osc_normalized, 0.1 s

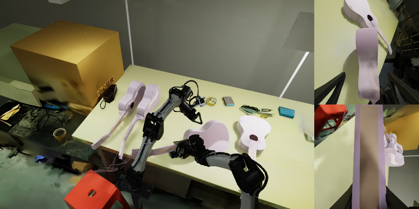R 277 146 111, 31 81 -49, 47 32 82, 41. L 435 61 214, 0 -73 -68, -71 -49 52, 93. Camera -387 12 1136, 66 25 -71, 36 -93 0

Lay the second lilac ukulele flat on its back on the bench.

[0.034, -0.028, 0.096, -0.009, -0.002, -0.039, 1.00, 0.041, 0.157, 0.027, 0.054, -0.063, 0.075, -0.99]
